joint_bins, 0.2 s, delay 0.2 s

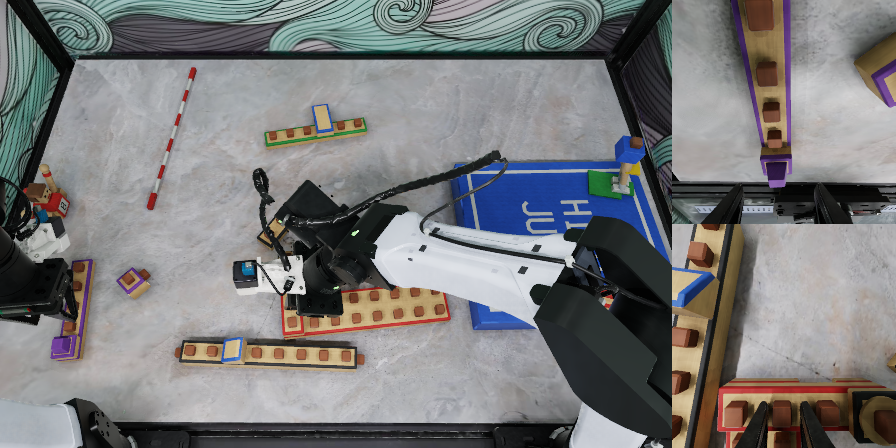R joints 53 112 71 -27 -21 -39, 213 76 49, -6 50 -87, 99 11 -1, 24. L joints 27 90 58 -71 -4 22, 180 405 77, -23 -5 -97, 7 -100 4, 51. Camera -3 7 717, 45 0 -89, 0 -100 0

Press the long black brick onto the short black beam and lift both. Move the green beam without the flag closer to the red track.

126 120 127 120 128 127 68 122 139 142 132 140 136 141
